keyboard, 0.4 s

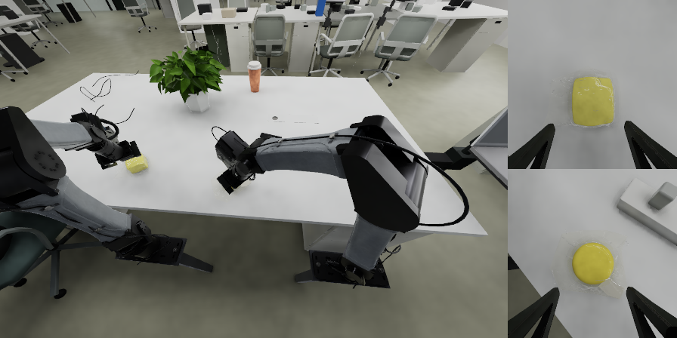R -88 496 332, -34 88 34, 71 0 71, 92. L -559 493 441, -26 87 42, 85 1 52, 92. Camera 577, -3 80 60, 100 3 0

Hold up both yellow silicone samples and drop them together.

R> a22 f43 w22 L> a10 f45 w24
